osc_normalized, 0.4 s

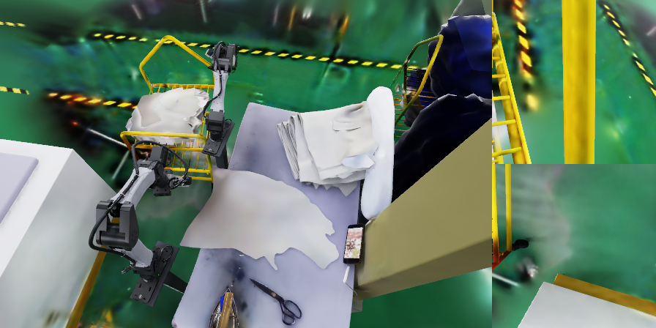R -79 -17 97, -7 17 -98, 36 -91 -19, 61. L -248 879 -3, -89 25 -39, 9 92 37, 66. Camera 387 -390 1143, -15 48 -86, 95 31 1

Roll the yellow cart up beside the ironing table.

[-0.002, 0.000, -0.002, 0.000, 0.000, 0.000, -0.36, -0.101, 0.072, -0.069, 0.020, 0.004, -0.011, -0.46]
